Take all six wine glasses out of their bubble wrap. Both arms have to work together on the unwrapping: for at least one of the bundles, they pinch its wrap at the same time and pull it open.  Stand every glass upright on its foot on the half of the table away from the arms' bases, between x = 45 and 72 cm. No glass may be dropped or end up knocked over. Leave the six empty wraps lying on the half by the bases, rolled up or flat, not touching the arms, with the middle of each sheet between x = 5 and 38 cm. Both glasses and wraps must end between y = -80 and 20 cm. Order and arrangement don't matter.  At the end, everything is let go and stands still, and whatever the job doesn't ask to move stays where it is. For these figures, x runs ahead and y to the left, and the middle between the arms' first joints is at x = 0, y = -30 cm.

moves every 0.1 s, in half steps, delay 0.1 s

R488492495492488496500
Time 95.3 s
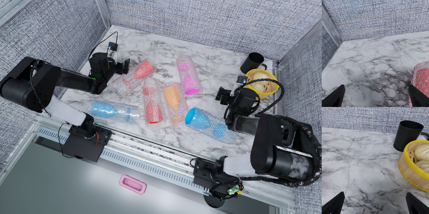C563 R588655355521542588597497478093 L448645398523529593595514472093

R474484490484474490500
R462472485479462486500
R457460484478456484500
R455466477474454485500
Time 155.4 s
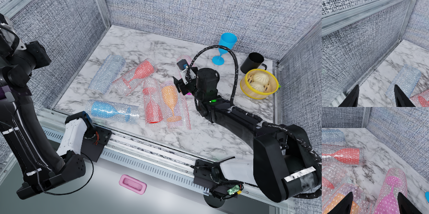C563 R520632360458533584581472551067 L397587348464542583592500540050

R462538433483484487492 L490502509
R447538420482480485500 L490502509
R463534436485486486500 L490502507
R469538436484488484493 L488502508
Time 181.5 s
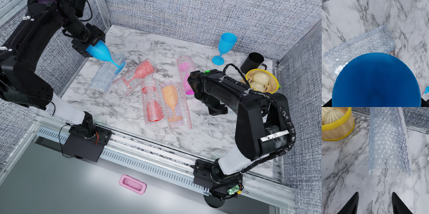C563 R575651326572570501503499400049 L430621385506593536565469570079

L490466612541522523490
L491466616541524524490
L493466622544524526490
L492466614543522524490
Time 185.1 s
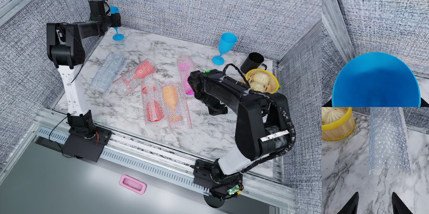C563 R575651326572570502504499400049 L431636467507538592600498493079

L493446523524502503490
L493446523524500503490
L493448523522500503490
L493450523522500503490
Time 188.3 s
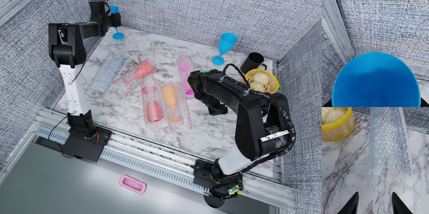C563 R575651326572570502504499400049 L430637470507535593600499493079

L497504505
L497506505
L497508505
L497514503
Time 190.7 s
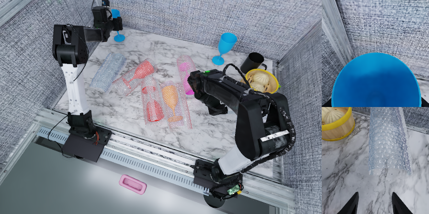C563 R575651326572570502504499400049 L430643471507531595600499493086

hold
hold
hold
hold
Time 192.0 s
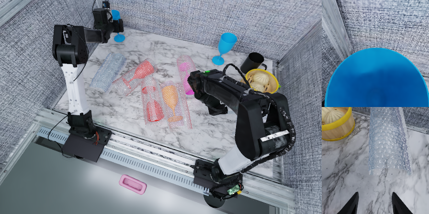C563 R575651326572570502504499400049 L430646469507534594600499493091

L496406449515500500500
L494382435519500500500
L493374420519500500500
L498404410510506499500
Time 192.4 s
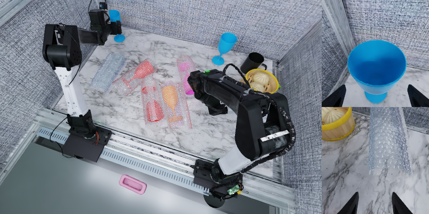C563 R575651326572570502504499400049 L429640458507534594600499493091

L503430413504512499500
L510462413496518499500
L508486434494516500500
L509496430489516499500
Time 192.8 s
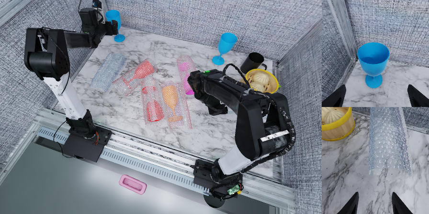C563 R575651326572570502504499400049 L429631444512533594599498488091

L509496424489518497500
L510496408485520499500
L508486428491518499500
L510486427491518499495
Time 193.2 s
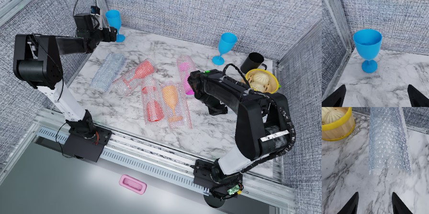C563 R575651326572570502504499400049 L430632433519539590598495481091

L512498420487520500495
L514508405483522499500
L512502425487518498500
L515502424489518497489
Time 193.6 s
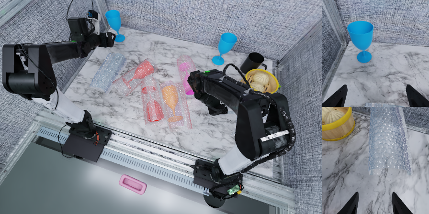C563 R575651326572570502504499400049 L431632421527543586596493474086

L516508419487520498489
L517514404484522497494
L515506424489518497500
L515508422489518497489
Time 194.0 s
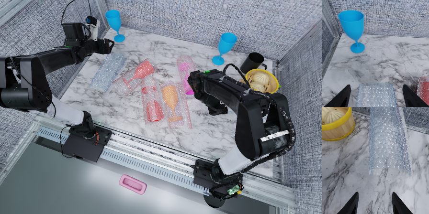C563 R575651326572570502504499400049 L432633409534548581594489467076

L515514417487520498489
L515520403484522497493
L515512422487520498500
L516512419486520496489
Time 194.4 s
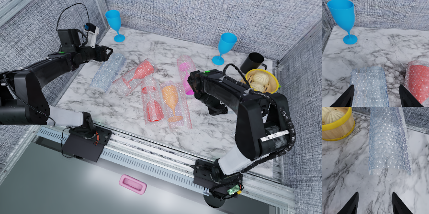C563 R575651326572570502504499400049 L434634398541551576591486460065

L514516414486520496489
L513522397484522495494
L513518416486520496500
L519518416486520496500
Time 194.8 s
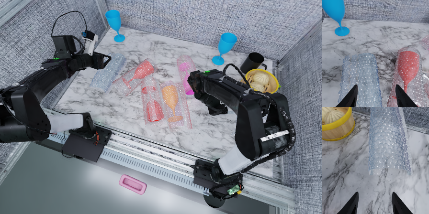C563 R575651326572570502504499400049 L434635386547553570588483455054

L524524410484522495500
L524526398481524493500
L519520416486520494500
L526526418485520492500
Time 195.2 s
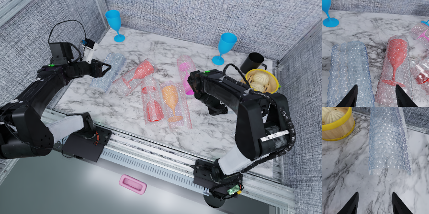C563 R575651326572570502504499400049 L436637375553556564583479449054

L534534411483522493500
L537538406482524491500
L531528421485520492500
L530530431487520492500
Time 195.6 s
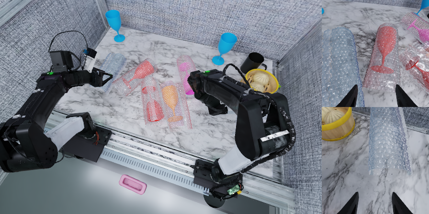C563 R575651326572570502504499400050 L439641364559558557579475444054

L529528440487518492500
L528528445487518492500
L526522452489516493500
L524518457492514494500
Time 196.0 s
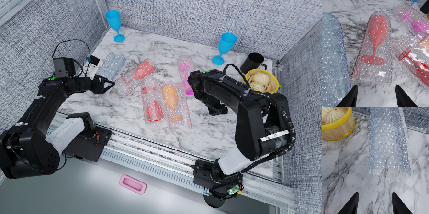C563 R575651326572570502504499400050 L442646357563559550575470441054

L523514461494512494500
L521512466494512494500
L519510469494510494500
L517510469494510494500
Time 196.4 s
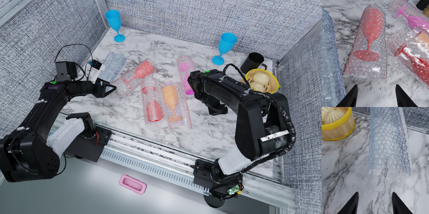C563 R575651326572570502504499400050 L444648353565559547573468439054

L517510467494510494500
L516506472494510496500
L514504477494508496500
L513502481494508496500
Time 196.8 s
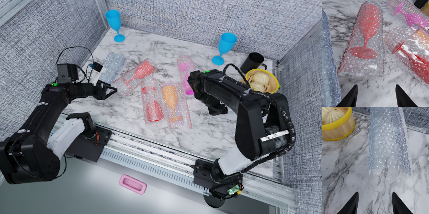C563 R575651326572570502504499400050 L445649351567559546571467438054

L509502482494506496500
L510502484496506495500
L510500484497506497500
L510500484497506497500
L510500484497506497500
L510500484497506497500
L510500484497506497500
L510500484497506497500
L508500485497506497500
L510502484495506497500
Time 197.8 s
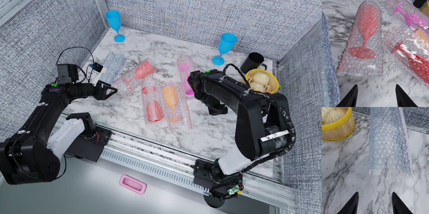C563 R575651326572570502504499400050 L445649351567559545571467437054

L508502487495506497500
L507500489497504497500
L505498490
L505498490
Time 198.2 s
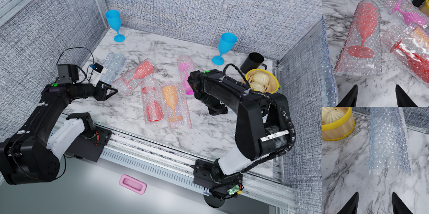C563 R575651326572570502504499400050 L445649350568559544570467437054

L505498490
L506500492
L506500492
L506500492
L506500492
L506500492
L504500492
L504500492
L504500492
L516520497
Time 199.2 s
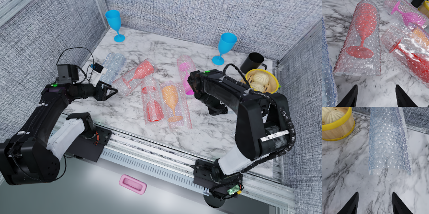C563 R575651326572570502504499400050 L446649350568558544570467436054

L529538499
L535552505
L530552522502494499500
L525536540506488500500
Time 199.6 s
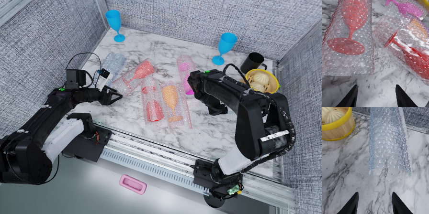C563 R575651326572570502504499400050 L451657346572559537565463433054

L524526549509486501500
L524514555511486501500
L525508557513486500500
L522504554513486500500
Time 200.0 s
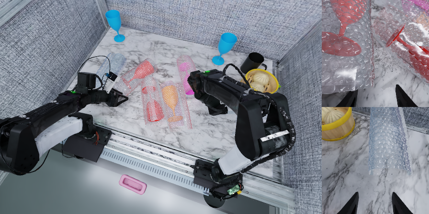C563 R575651326572570502504499400050 L456664348571561535565462434054

L517500547515486500500
L509494541514486498500
L503490537512488498500
L499490530508490499466
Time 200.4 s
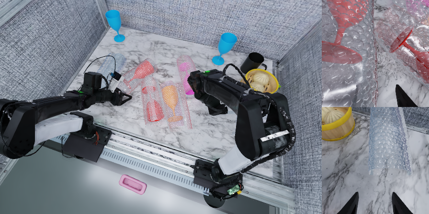C563 R575651326572570502504499400050 L459667351570560537566463435054

L499492523506492500466
L498492520506492500481
L497492518506492500500
L497492518506494500500
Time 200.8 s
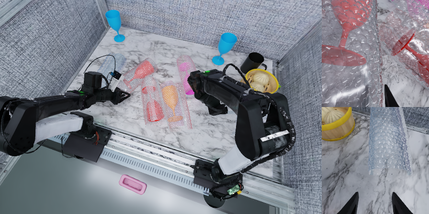C563 R575651326572570502504499400050 L459666353570560539567463435021

L497492516506494500500
L499492515506494500480
L499494515504494501480
L499494515504494501493
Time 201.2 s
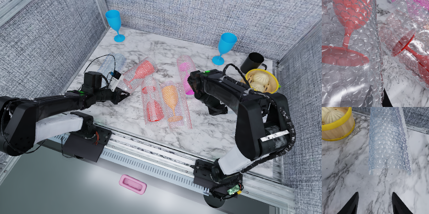C563 R575651326572570502504499400050 L459666353570559539567464435005

L497496511503494501500
L497496511504494501500
L497496511504494501500
L498496513504494501500
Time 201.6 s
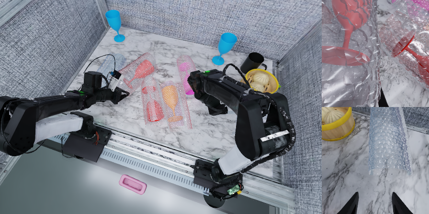C563 R575651326572570502504499400050 L460666353570559540567464435002

L498494513504494501500
L498494513504494501500
L498494513504494501500
L498474513504494501500
L498456513504494501500
L498436513504496501500
L498426513
L499428509
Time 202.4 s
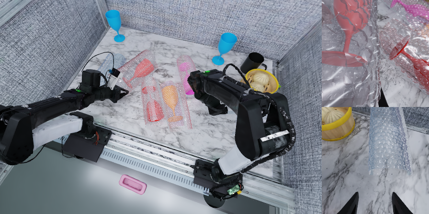C563 R575651326572570502504499400050 L459661354570558542568465435002

L499434503
L504436492
L509434489
L512432486
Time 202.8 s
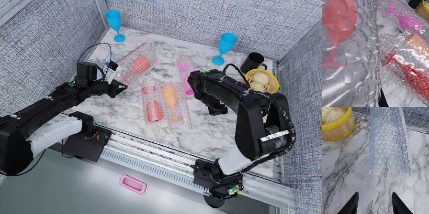C563 R575651326572570502504499400050 L460650354570558542567465434001

L510432486496494501500
L508434487497492503500
L508436487495490504500
L515434481500488500500
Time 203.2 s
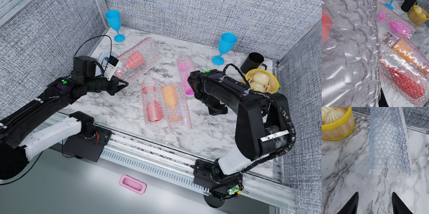C563 R575651326572570502504499400050 L464640351571557540565466433001

L521432474503486495500
L526430469508484491500
L525424473510480491500
L525420479509476489500
